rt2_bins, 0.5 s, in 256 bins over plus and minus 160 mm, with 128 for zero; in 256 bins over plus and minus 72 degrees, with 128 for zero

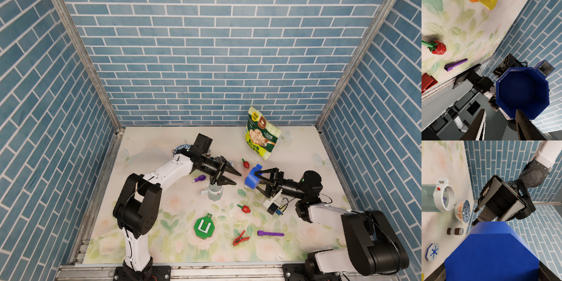R 288 -115 193, 32 95 -2, -2 3 100, 76. L 296 -40 186, -25 -90 -35, 51 -43 74, 37. Camera -112 71 916, 63 -2 -77, -2 -100 1

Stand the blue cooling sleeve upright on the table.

0 128 129 126 128 130 128 58 126 117 121 129 129 129 148
